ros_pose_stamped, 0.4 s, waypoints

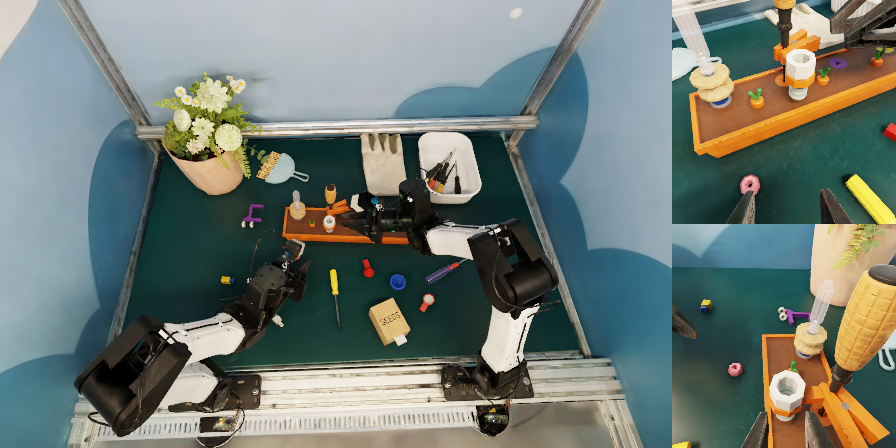R 381 -6 127, 22 93 -30, 98 -20 9, 24. L 285 115 94, 81 -42 -42, -48 -88 -4, 38. Camera -88 44 935, 49 -2 -87, -3 -100 1
right_pose: {position: {x: 0.3809, y: -0.0055, z: 0.1273}, orientation: {x: -0.608, y: -0.528, z: -0.482, w: 0.346}}
right_gripper: {position: 0.0245}
left_pose: {position: {x: 0.2848, y: 0.1149, z: 0.0938}, orientation: {x: 0.815, y: -0.216, z: 0.525, w: 0.117}}
left_gripper: {position: 0.0377}

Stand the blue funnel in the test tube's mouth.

right_pose: {position: {x: 0.3772, y: -0.0090, z: 0.1326}, orientation: {x: -0.602, y: -0.533, z: -0.484, w: 0.346}}
right_gripper: {position: 0.0247}
left_pose: {position: {x: 0.2849, y: 0.1149, z: 0.0938}, orientation: {x: 0.815, y: -0.217, z: 0.525, w: 0.117}}
left_gripper: {position: 0.0374}
